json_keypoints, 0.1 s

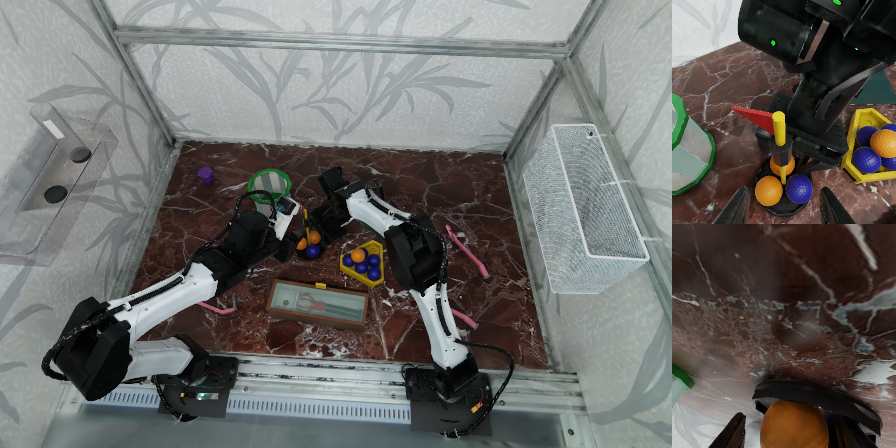R 381 45 28, -6 50 -86, -76 -58 -28, 53. L 319 84 172, 71 -49 -51, -57 -82 -1, 44. Camera -139 -43 972, 51 3 -86, 6 -100 0
{"right": {"points": [388.2, -15.2, 131.6, 408.7, 66.0, 38.3, 353.3, 23.9, 17.7]}, "left": {"points": [233.6, 143.1, 232.4, 300.6, 58.1, 171.6, 337.2, 110.7, 172.1]}}

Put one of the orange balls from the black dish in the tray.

{"right": {"points": [387.2, -15.3, 132.7, 405.6, 64.3, 38.6, 354.4, 25.3, 19.6]}, "left": {"points": [233.6, 143.1, 232.4, 297.9, 54.1, 171.5, 339.9, 114.7, 172.1]}}
